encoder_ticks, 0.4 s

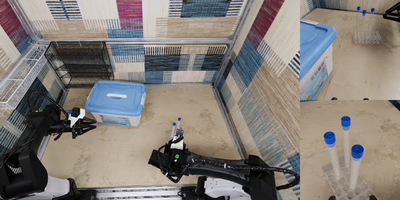R joints 67 65 39 -54 63 78, 209 -194 161, 85 -27 -45, -29 -96 3, 34. L joints 14 82 64 -73 72 92, 267 206 236, 21 -93 -31, -97 -23 1, 25. Camera -122 -53 886, 63 -2 -77, -3 -100 0
2813,2792,2496,1429,2770,2933,34,2211,2985,2779,1218,2867,3096,25

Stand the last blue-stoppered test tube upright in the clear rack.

2816,2785,2503,1420,2768,2940,36,2211,2985,2779,1218,2867,3096,25
